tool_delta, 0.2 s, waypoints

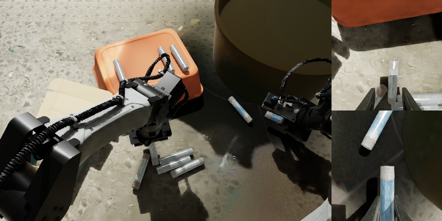R 352 668 368, -17 88 44, 48 -31 82, 20. L -40 656 310, -8 98 19, 97 3 25, 39. Camera 720, 1 86 51, 100 -1 0

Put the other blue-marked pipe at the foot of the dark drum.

R509506495498506498480 L498503500499499501500
